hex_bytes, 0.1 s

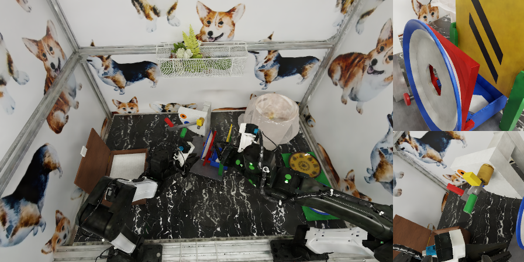R 73 559 400, -53 25 81, 70 67 25, 35. L -15 746 468, 78 25 57, 59 0 -81, 19. Camera 894, -1 77 63, 100 1 0

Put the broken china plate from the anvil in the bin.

8008008008008008009DE800800800800800800CD0
